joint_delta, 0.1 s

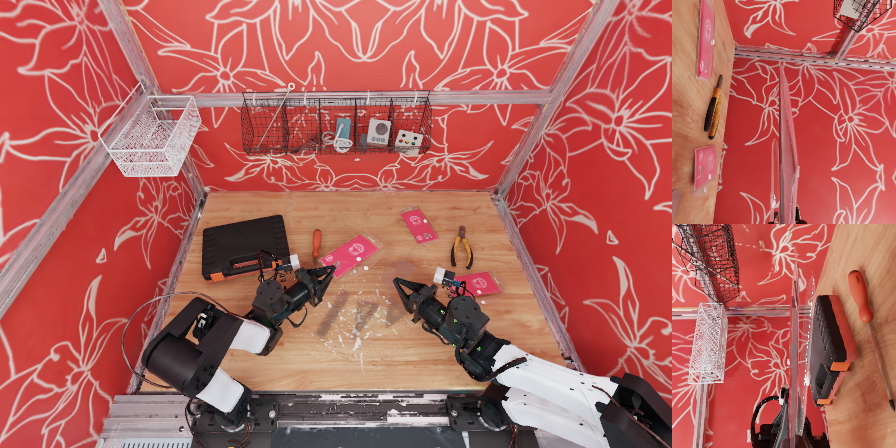R joints 40 57 13 37 1 90, 252 -94 180, 77 62 -10, -7 -7 -99, 1. L joints -27 89 16 73 23 -95, 299 75 161, 64 -76 1, 7 6 100, 9. Camera -133 58 875, 64 0 -77, 0 -100 -1

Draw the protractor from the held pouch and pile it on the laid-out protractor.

R457477496382371450499 L500500500500500500497
